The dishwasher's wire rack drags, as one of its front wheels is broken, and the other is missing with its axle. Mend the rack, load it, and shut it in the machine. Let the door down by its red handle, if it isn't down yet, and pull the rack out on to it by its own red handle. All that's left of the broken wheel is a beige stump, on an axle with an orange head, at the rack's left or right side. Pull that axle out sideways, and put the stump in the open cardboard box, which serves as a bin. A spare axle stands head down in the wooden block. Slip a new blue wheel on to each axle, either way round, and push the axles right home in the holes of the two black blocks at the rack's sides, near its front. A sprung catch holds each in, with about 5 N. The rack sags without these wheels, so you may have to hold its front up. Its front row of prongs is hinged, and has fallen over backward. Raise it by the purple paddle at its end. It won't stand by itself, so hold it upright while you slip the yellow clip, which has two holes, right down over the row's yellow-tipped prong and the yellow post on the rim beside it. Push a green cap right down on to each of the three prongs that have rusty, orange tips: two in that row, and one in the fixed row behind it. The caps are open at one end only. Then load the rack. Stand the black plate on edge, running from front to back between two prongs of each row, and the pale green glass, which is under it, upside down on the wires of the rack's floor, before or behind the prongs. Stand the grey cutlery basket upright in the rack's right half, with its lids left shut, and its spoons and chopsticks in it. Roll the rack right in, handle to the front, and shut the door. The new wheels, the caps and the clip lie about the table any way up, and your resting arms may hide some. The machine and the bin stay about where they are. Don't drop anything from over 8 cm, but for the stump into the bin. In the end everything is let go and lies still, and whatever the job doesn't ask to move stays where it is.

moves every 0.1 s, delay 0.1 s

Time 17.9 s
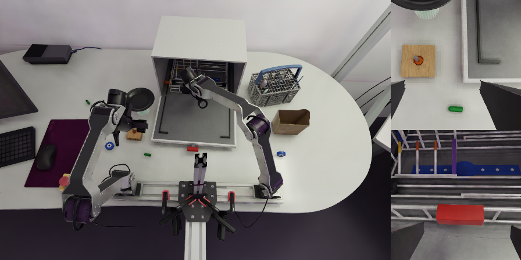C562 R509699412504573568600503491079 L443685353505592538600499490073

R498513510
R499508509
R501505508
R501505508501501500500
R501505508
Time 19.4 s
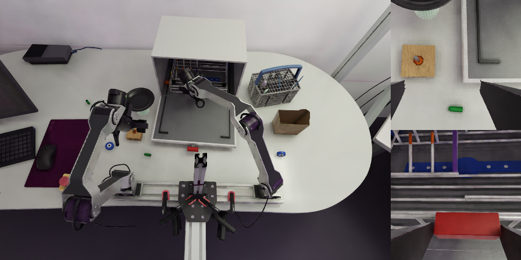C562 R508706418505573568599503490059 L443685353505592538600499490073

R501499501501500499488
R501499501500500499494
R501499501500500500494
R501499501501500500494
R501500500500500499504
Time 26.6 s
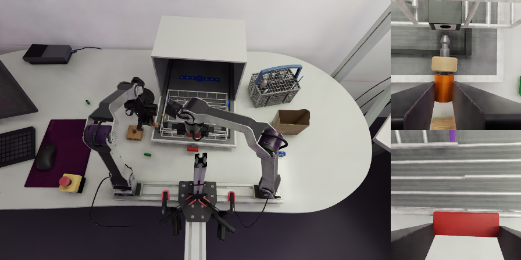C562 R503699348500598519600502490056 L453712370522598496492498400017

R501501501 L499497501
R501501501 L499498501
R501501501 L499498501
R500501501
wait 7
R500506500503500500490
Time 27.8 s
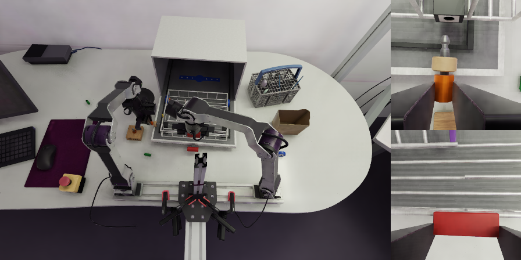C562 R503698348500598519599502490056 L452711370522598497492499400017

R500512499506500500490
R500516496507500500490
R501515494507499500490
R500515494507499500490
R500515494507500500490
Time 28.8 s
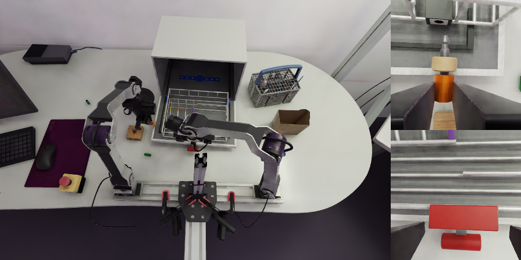C562 R504707348502594535600502490077 L452711370522598497492499400017

R496501498
R496501498
R496501498 L501486500
R496501498 L500473500
R497488495 L506462507502497497490
R497476492499501502500 L512458513503495494490
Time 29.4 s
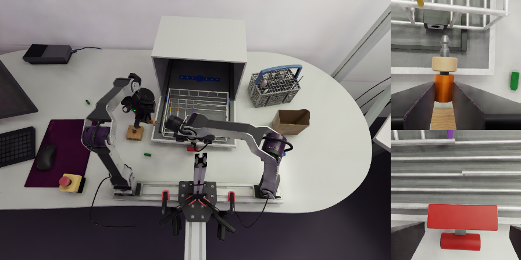C562 R504707347502594534599501490077 L452705370522597496492498400017

R501473498498504504500 L518461517503493492490
R502474505498507507500 L520466518502491491490
R506478508498509507500 L521470517502492491490
R511476513497512508500 L528471516503491489490
R513473516496514509500 L535472515503490487490
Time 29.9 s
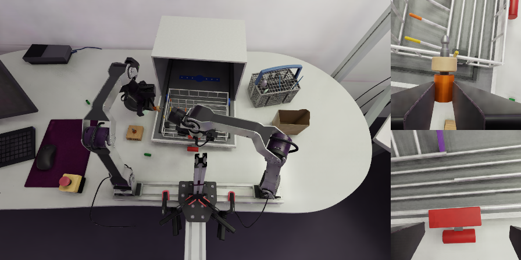C562 R507697349500595530597507478077 L462686377537593505509502400017

R514472518497515509500 L540480509505492487490
R512474517498514509500 L541488504506493488490
R508480512498510508500 L535493498505496490490
R508481512498510507478 L534499493504497491490
R509481512497510507478 L537502492505496490490
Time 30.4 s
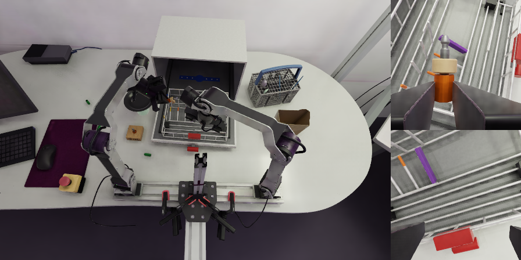C562 R513688356495596526589516458073 L477680381551584516521506402017

R509480513498511507487 L540504490505496490490
R510479513498511507500 L540504489505496490490
R509479512498511508500 L540504489505497490490
R510479513498511508500 L540505488505497491490
R509479513498511507500 L540506489505496491490
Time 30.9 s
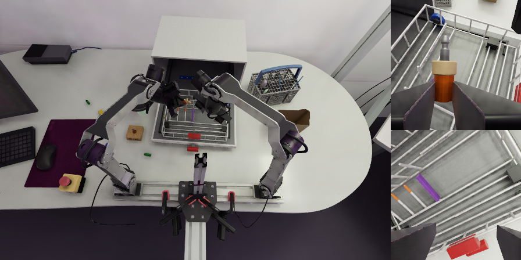C562 R518679362490597523578522441056 L495680378563572529532510406017

R509480513498511507500 L540506488505496491490
R508482513498509507500 L537506489504497491490
R506488508498506505500 L525505490502499494490
R504490507499505504500 L520505492502499496490
R503492506498505503500 L519504495502498496490
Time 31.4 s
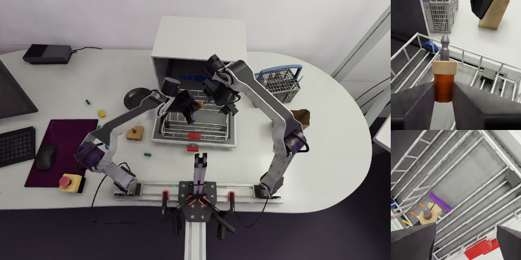C562 R523671367485596523566527430056 L511682375569561539540512409017

R502492506498505503500 L520503494502499495490
R502493506499504503500 L516504495501499496490
R501494504499503503500 L512505496501499498490
R501495503499503502500 L510505496500499498490
R500496503499503502500 L510504496500499498490
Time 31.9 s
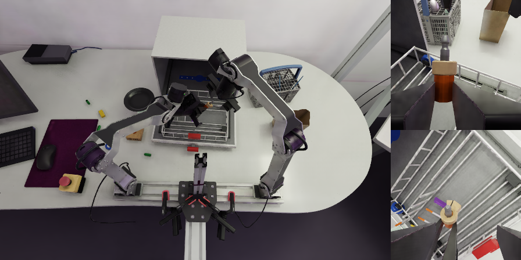C562 R525667369483596522559528425056 L518681374572554543544513411017

R500497502499502502500 L509504497500499498490
R501497502499502502500 L509504497500499498490
R500497502 L508504497500499498490
R499498502 L506504498
R498499501 L503504498
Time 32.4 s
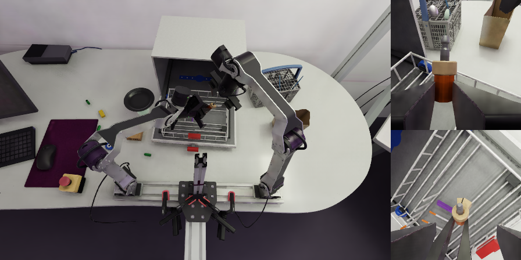C562 R525666371482596522557529423056 L521681373573552545545513412017

L501503499
R498500499 L501502499
R498500499 L501502499
R498500499 L501502499
R498500499 L501502499
R498500499
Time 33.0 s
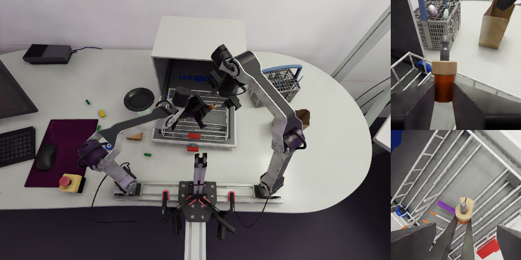C562 R525666371482596522557529423056 L522682373573552545546513412017

R498500499
hold
hold
hold
R497514503
R494527505
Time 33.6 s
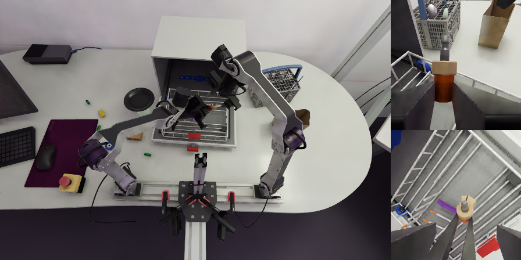C562 R525666371481596522556529423056 L522682373573552545546512412017

R494534505
R496532503
R497525503
R497521503
R498511502
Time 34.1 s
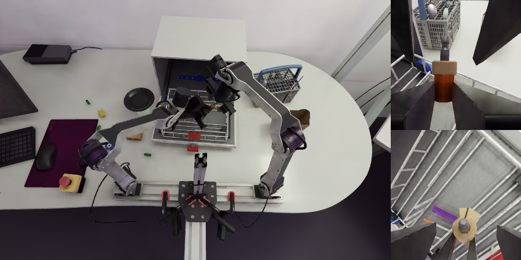C562 R523679374481596522556529422056 L522682373573552545546512412017

R499505500
R499501500500500500495
R499500500500500501495
R499500500500500500490
R500500501501500500490
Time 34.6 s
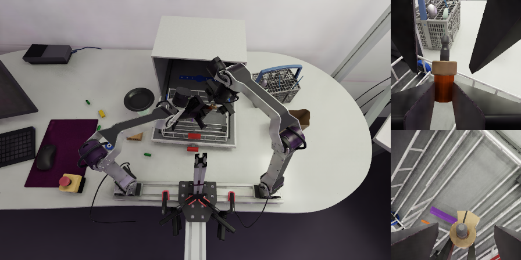C562 R522680374481596521556529422048 L522682373573552545546512412017

R500500501501500500490
R500500500501500500490
R500500500501500500490
R500500500500500500490
R500500501500500500490
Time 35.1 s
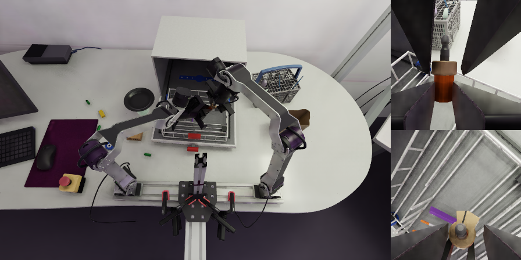C562 R522681374481596521556528422030 L522682373573552545546512412017

R500499501501500500490
R500500501501500500490
R500500500501500500490
R500499500501500500490
R500499500500500500495
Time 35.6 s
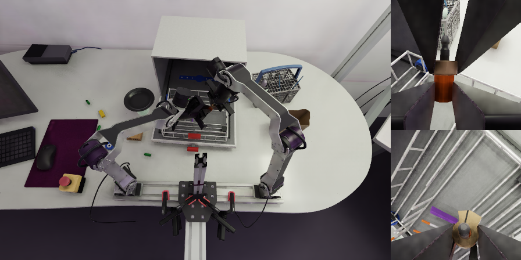C562 R522681374481596522555529422022 L522682373573552545545512412017

R500500500500500500495
R504495502501500500495
R509491503501500500505
R511488504
R513487505
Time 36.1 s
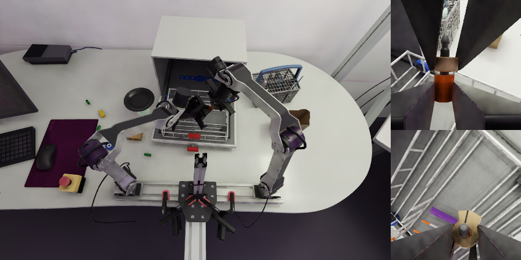C562 R523680374481596521556529422022 L522682373573552545545512412017

R513487505
R512487504
R508492503
R504496502
R501498500
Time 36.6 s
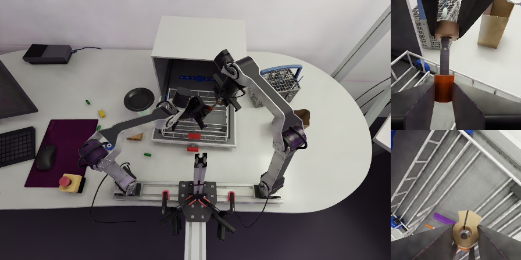C562 R528675376481596521555529422022 L522682372573552545545512412017

R501498500
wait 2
R508487500500500499490
R516476499
R526483502500506498490
R534497502499511496490
R535506499498511495490
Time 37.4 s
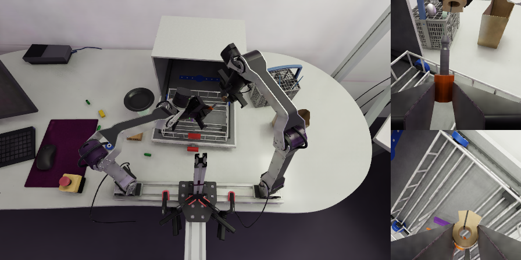C562 R534670376484596521553526419022 L522682372573552545545512412017

R535509498498511495490
R536510498498512495490
R539511498497514495490
R525507499498509497490
R525508499499508497490
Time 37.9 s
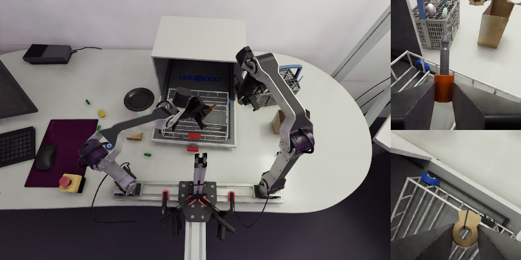C562 R553675376497598518536518408022 L522682372573552545545512412017

R531509499499510496490
R538512499498513495490
R524507499499509496490
R524507499499509496490
R529509499499510496490
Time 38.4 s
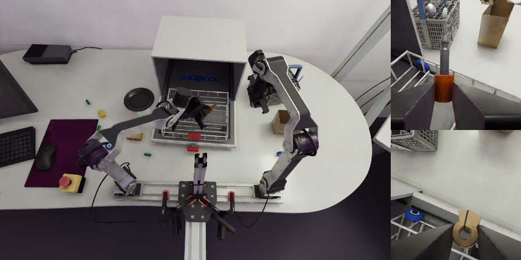C562 R564679375505599515524513404022 L522682372573552545545512412017

R538512499498513495490
R525508499498509497490
R524507500499509497490
R530510500498511495490
R537513499498513494490
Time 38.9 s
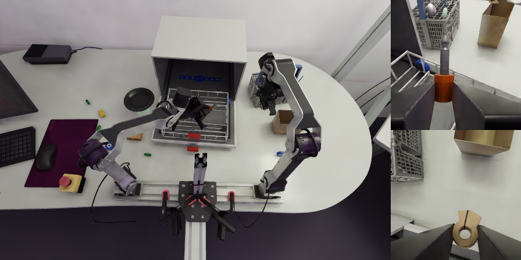C562 R577682375514598511509510401022 L522682372573552545545512412017

R524509500498508497490
R524510500498508497490
R531511500498510495490
R537513499497513494490
R524510499498509497490
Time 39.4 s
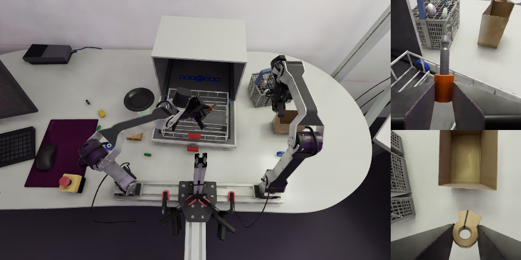C562 R592686375523597505493507400022 L522682372573552545545512412017

R523510500498508497490
R530511500498511495490
R535513500497512495490
R525510500498508497490
R520508501499507497490
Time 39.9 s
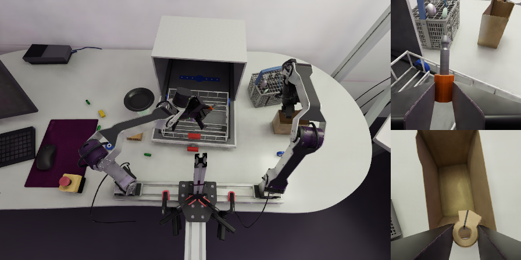C562 R606692374529596496477502403022 L522682372573552545545512412017

R519506501500507497490
R518506501499506497490
R516505501499506497490
R512504502500504498490
R510504501500503499490
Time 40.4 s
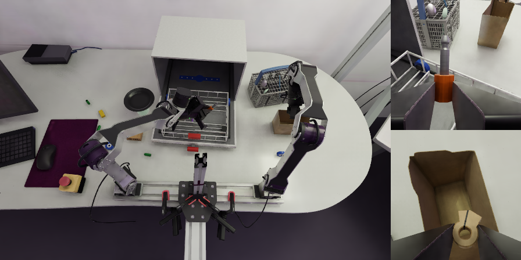C562 R613694374532594491468502405022 L522682373573552545545512412017

R509503501500503499490
R509503501500503498490
R509503502500503498490
R509503501500503498490
R506502501
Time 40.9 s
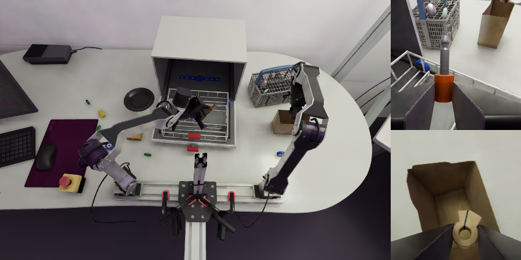C562 R617695374533594489464501407022 L522682373573552545545512412017

R503501501
R501500502501501500524
R501500502501501500524
R501500501500500500517
hold
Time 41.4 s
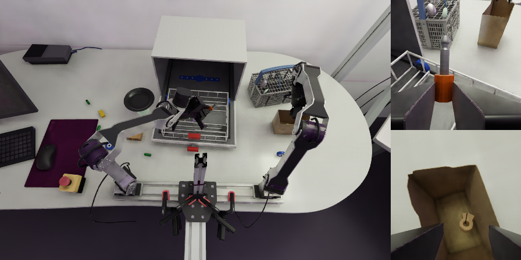C562 R618696374534593488463502407043 L522682373573552545545512412017

hold
hold
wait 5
R498500494501492499500
R497499488501484499500
R495498482500480499500
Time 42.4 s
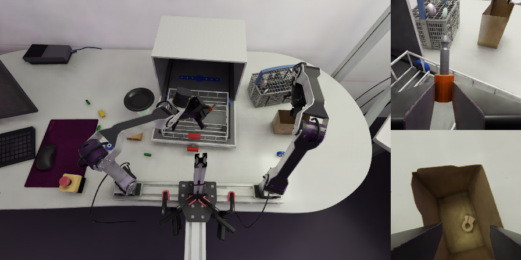C562 R618697374534593491470502405044 L522682373573552545545512412017

R494495482501480499500
R494496482502481499500
R494497482502481499500
R494498482502480499500
R494498482502480499500
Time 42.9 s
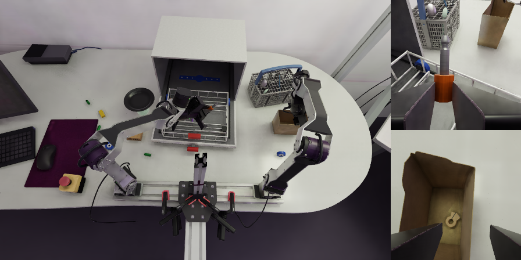C562 R616695365537593506509503400044 L522682373573552545545512412017

R494499481502481499500
R494501482502481499500
R494503482501480499500
R495504482501481499500
R495506482502481499500
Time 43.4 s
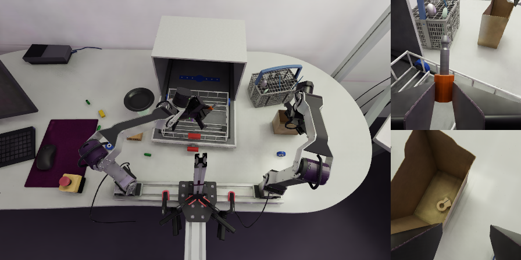C562 R613696358534592518540503408044 L522682373573552545545512412017

R494507482502481499500
R494509481502481499500
R495511482502481499500
R495513482501481499500
R494515482501481499500
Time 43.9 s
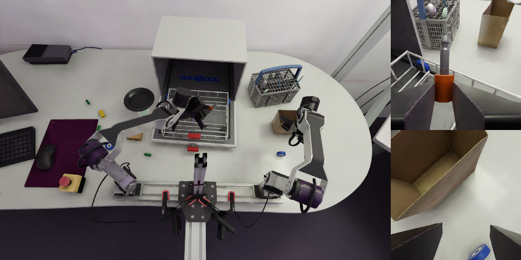C562 R611700350526592530569504428044 L522682373573552545545512412017

R494516482501481499518
R495518482502481499518
R495519482502482499510
R495519482501482499500
R497512488500490500500
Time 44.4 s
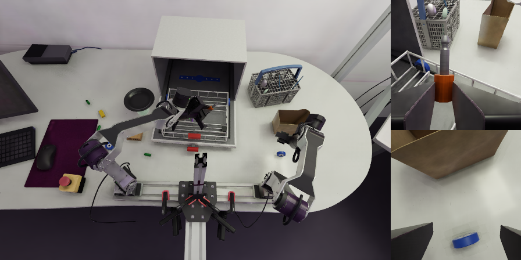C562 R609708342515591539590504457062 L522682373573552545545512412017

R498511490501492500500
R497511491501488499500
R496512489500489499500
R497508493500494500500
R498506495501495500500
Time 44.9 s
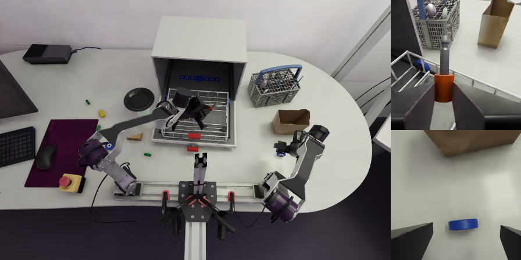C562 R607713338508591541597504475062 L522682373573552545545512412017

R498505495501493500500
R498506494501494500500
R498507494500494500500
R498507494500494499500
R498507494500494500500
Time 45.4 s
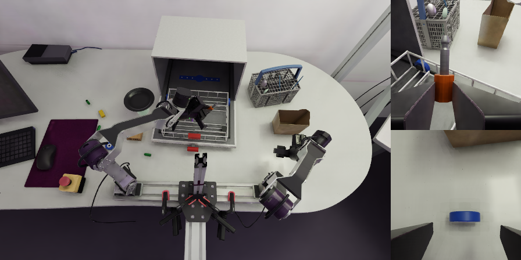C562 R607715335503590543599503485062 L522682373573552545545512412017

R498505496500496500500
R499503498
hold
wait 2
R500511506501501500500
R502521512501502500500
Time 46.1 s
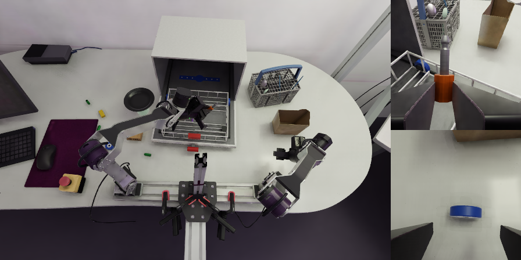C562 R608717335504589545599502489062 L522682373573552545545512412017

R500526511
R498526507498502502500
R498522505498502502500
R498519504
R498512501
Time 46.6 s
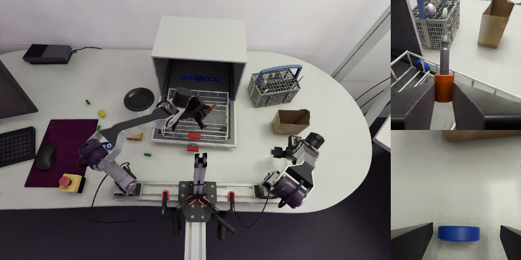C562 R609726340504589545599502486062 L522682373573552545545512412017

R498506499
R499502499499500500460
R499501500500500500460
R499501500500500500460
R499501500500500500461
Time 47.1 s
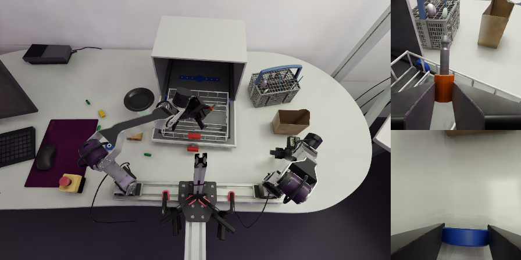C562 R608728340504590544599502487040 L522682373573552545545512412017

R499501499499500500461
R499501499499501501461
R498486499 L502499499506505501490
R498471500 L505498497512510501490
R489465503498498504490 L506499496513512501490
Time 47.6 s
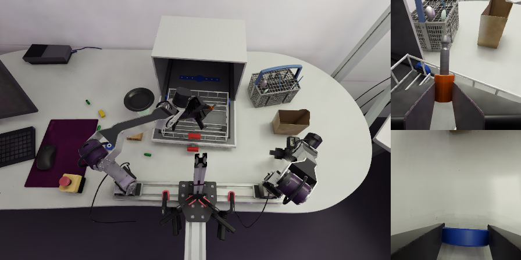C562 R607727339501591541599505486040 L523682372574550545542518411017

R483465509498497506490 L505500496511511501490
R479472508497496507490 L504501498508508501490
R476475508497496508490 L503501499508507501490
R472475508496496509490 L503501498509508501490
R469474508495495510490 L503500497509509501490
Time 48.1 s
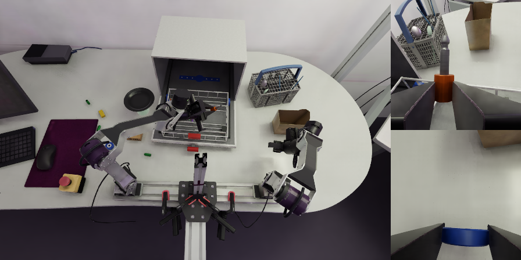C562 R596713341487593534598518490040 L526681370581542540525537410017

R481483506497496506490 L502501499505505501490
R482483505497496507490 L502501499505505501490
R474481504494496510490 L503500499508507501490
R469476507493495511490 L504499498509508501490
R468476508494495511490 L504500498509508501490
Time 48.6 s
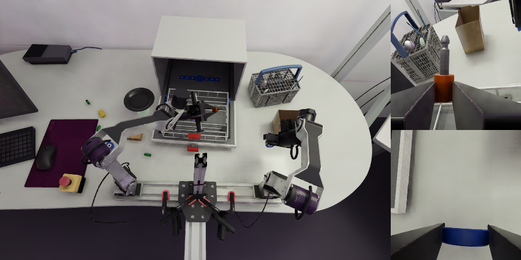C562 R585704343472592527595530495040 L527680369585539536515547413017

R468477507494495511490 L504500498509509501490
R469478506493495511490 L503500499509508501490
R468478506493495511490 L503500499509508501490
R467479507493495512490 L504499498510509501490
R469480506494495511490 L504500499509508501490
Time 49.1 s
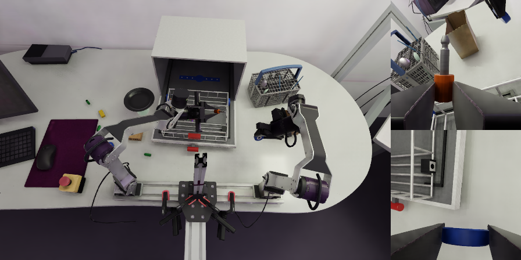C562 R568693346451586514587550499040 L529681367589535528500563422017

R469482506493495511490 L504499499509508501490
R467481506492495512490 L505498499510509501490
R469483506493495511490 L505497500510509500490
R469483506493495511490 L505497500510508500490
R469483505493495511490 L504498500510508501490
